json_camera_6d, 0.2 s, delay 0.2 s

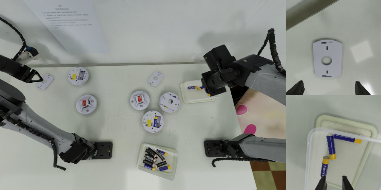R 293 -39 592, 9 13 99, 31 94 -15, 23. L -525 -90 611, 7 22 97, 90 42 -15, 71. Camera 624, 0 -33 -94
{"right": {"position": [0.293, -0.039, 0.592], "rotation": [0.946, -0.321, -0.046, 0.312, 0.939, -0.147], "gripper": 0.023}, "left": {"position": [-0.525, -0.090, 0.611], "rotation": [0.441, -0.882, 0.169, 0.895, 0.418, -0.155], "gripper": 0.071}}

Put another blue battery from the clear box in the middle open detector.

{"right": {"position": [0.295, -0.037, 0.629], "rotation": [0.950, -0.311, -0.040, 0.303, 0.942, -0.142], "gripper": 0.023}, "left": {"position": [-0.525, -0.090, 0.611], "rotation": [0.441, -0.882, 0.168, 0.895, 0.418, -0.155], "gripper": 0.072}}
